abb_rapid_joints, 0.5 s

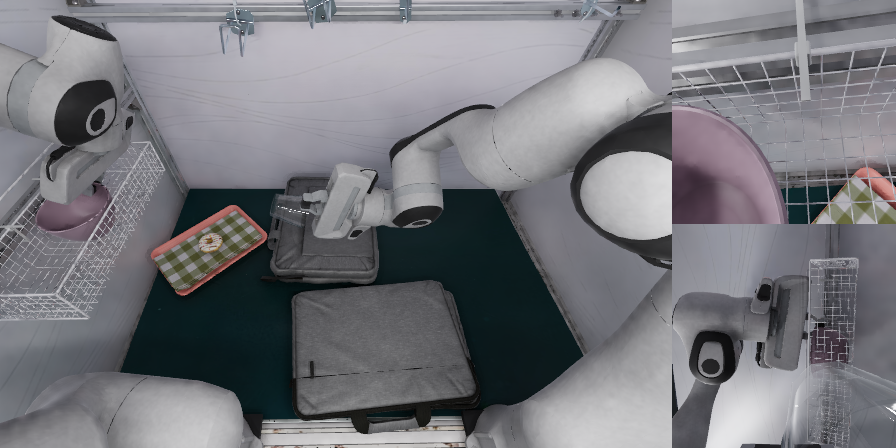R joints 14 13 13 -135 111 86 -18, 384 112 338, -18 94 30, 0 30 -95, 5. L joints -6 -25 21 -136 38 106 -42, 376 512 395, -13 44 -89, 99 -1 -15, 5. Camera -60 59 792, 65 -1 -76, -1 -100 0
T_ROB_R: MoveAbsJ [13.6,13.4,13.2,-134.5,110.5,85.6,-17.8], vmax, fine, tool0;
T_ROB_R: g_MoveTo 4.8;
T_ROB_L: MoveAbsJ [-6.3,-25.3,20.9,-135.8,37.8,105.6,-42.4], vmax, fine, tool0;
T_ROB_L: g_MoveTo 4.6;

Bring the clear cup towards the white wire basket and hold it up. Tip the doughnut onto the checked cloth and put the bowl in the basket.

T_ROB_R: g_MoveTo 0.0;
T_ROB_L: MoveAbsJ [-6.3,-24.7,21.5,-135.6,38.1,106.3,-42.2], vmax, fine, tool0;
T_ROB_L: g_MoveTo 23.3;
